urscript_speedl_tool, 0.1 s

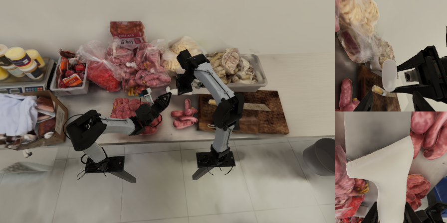R 58 705 527, -29 95 9, 17 15 -97, 34. L -3 697 489, 60 -1 80, 32 -91 -25, 53. Camera 915, -1 87 49, 100 1 0

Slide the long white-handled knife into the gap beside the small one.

speedl(in_tool([0.008, 0.000, -0.003, 0.00, 0.00, 0.00]), a=5) # right
rq_move(255) # right
speedl(in_tool([0.000, 0.000, 0.000, 0.00, 0.00, 0.00]), a=5) # left
rq_move(110) # left
